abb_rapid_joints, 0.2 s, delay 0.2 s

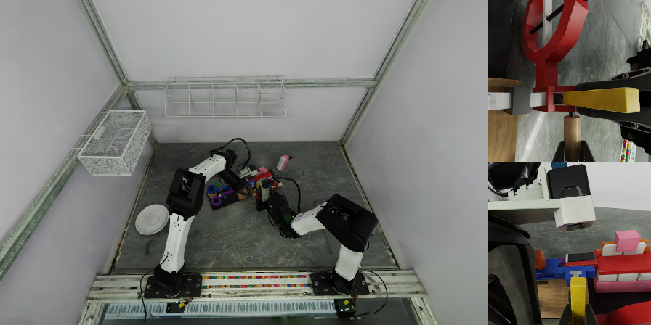R joints 46 106 35 53 21 10, 360 -25 97, 88 39 -29, 39 -92 -6, 9. L joints -23 132 105 -65 49 32, 347 20 80, -33 -69 -64, -65 -32 68, 12. Camera -114 58 871, 64 -2 -77, -2 -100 1
T_ROB_R: MoveAbsJ [46.1,106.4,35.5,53.4,20.7,10.3], vmax, fine, tool0;
T_ROB_R: g_MoveTo 9.3;
T_ROB_L: MoveAbsJ [-22.9,132.1,104.7,-65.5,49.3,31.6], vmax, fine, tool0;
T_ROB_L: g_MoveTo 11.8;

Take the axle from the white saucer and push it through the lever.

T_ROB_R: MoveAbsJ [46.3,106.3,35.5,53.3,20.5,10.4], vmax, fine, tool0;
T_ROB_R: g_MoveTo 0.0;
T_ROB_L: MoveAbsJ [-23.6,132.9,106.0,-65.2,49.5,29.3], vmax, fine, tool0;
T_ROB_L: g_MoveTo 0.6;
